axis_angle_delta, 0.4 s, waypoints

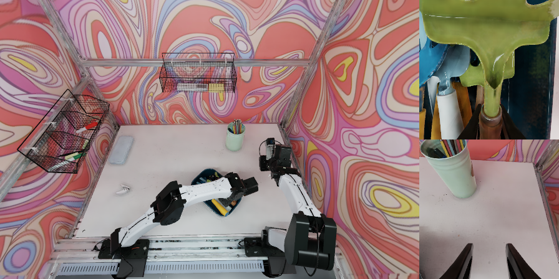R 356 -333 161, 74 3 -68, 4 -100 1, 44. L 220 -137 48, 35 10 -93, 65 -74 17, 23. Camera -126 -54 899, 64 -1 -77, -1 -100 0

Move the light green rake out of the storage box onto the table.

right position: -1.2 1.2 0.4; rotation: -0.04 0.69 0.72 3.2; gripper: 4.3
left position: -0.1 0.6 7.6; rotation: -0.92 -0.37 -0.15 2.8; gripper: 0.7
